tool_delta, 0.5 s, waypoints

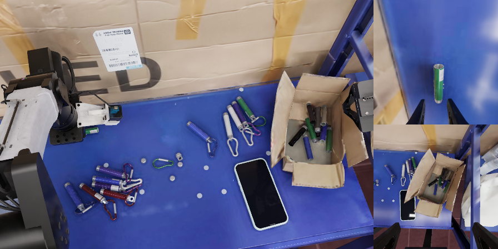R 288 448 282, -8 88 47, 98 -2 20, 95. L -253 713 377, -5 97 25, 15 25 -96, 31. Camera 748, 0 88 48, 100 0 0

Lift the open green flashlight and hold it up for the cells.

L495495499501500499499
